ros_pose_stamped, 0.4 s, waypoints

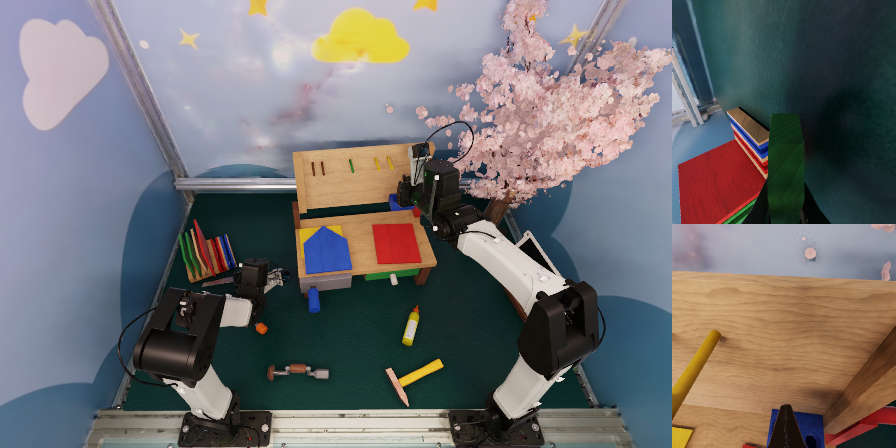R 507 -120 314, 92 21 -34, 22 -97 -1, 0. L 372 320 45, 71 36 -61, -59 -16 -79, 16. Camera -124 68 897, 63 -1 -77, -1 -100 1
right_pose: {position: {x: 0.5067, y: -0.1204, z: 0.3138}, orientation: {x: -0.813, y: -0.089, z: -0.571, w: 0.068}}
right_gripper: {position: 0.0000}
left_pose: {position: {x: 0.3716, y: 0.3198, z: 0.0453}, orientation: {x: -0.734, y: 0.515, z: -0.210, w: 0.390}}
left_gripper: {position: 0.0160}

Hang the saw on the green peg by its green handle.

right_pose: {position: {x: 0.4660, y: -0.1246, z: 0.2972}, orientation: {x: -0.840, y: -0.063, z: -0.535, w: 0.073}}
right_gripper: {position: 0.0139}
left_pose: {position: {x: 0.3702, y: 0.3192, z: 0.0357}, orientation: {x: -0.734, y: 0.516, z: -0.209, w: 0.389}}
left_gripper: {position: 0.0000}
